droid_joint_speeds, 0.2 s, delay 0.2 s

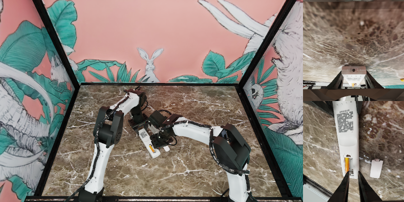R joints 49 116 86 -47 -10 22, 266 34 47, 0 27 -96, 46 -86 -24, 21. L joints -24 139 114 -80 16 -50, 366 116 17, -33 -19 -93, 52 -85 -2, 48. Camera -109 61 881, 63 0 -78, 1 -100 0

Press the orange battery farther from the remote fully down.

[-0.11, 0.04, -0.07, 0.10, -0.36, 0.02, 0.83, 0.00, 0.00, 0.00, 0.00, 0.00, 0.00, 0.67]
